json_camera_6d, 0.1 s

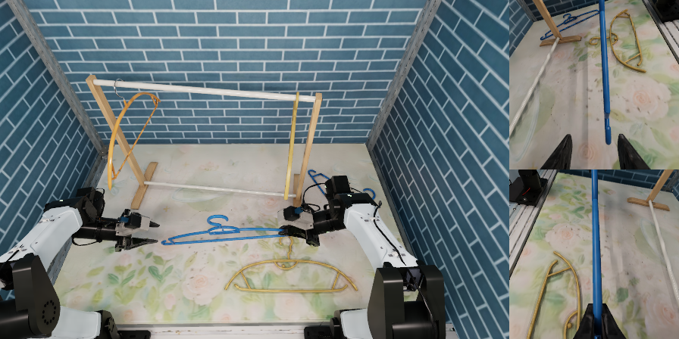R 78 170 776, -85 31 44, -4 -85 52, 7. L -281 179 788, 85 20 48, 4 89 -45, 42. Camera 881, 1 -65 -76
{"right": {"position": [0.078, 0.170, 0.776], "rotation": [-0.532, -0.426, -0.732, -0.037, -0.851, 0.523], "gripper": 0.007}, "left": {"position": [-0.281, 0.179, 0.788], "rotation": [0.522, -0.405, -0.751, 0.043, 0.891, -0.451], "gripper": 0.042}}

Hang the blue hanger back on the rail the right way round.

{"right": {"position": [0.078, 0.170, 0.776], "rotation": [-0.532, -0.426, -0.732, -0.037, -0.851, 0.523], "gripper": 0.000}, "left": {"position": [-0.274, 0.187, 0.782], "rotation": [0.486, -0.473, -0.735, 0.039, 0.852, -0.522], "gripper": 0.042}}
